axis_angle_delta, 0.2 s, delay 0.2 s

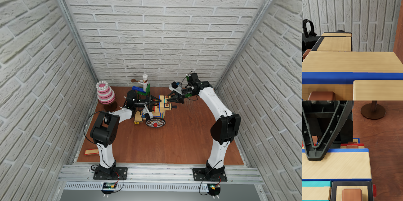R 402 -54 257, 2 87 -49, 100 -3 0, 31. L 371 10 234, -2 -100 2, 0 -2 -100, 63. Camera -115 67 889, 62 0 -79, 1 -100 1

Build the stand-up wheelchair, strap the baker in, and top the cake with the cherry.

right position: -1.1 2.5 1.4; rotation: 0.54 -0.14 0.83 8.2; gripper: 0.0
left position: -2.0 -2.0 -0.1; rotation: 0.09 0.04 -1.00 4.5; gripper: 2.2
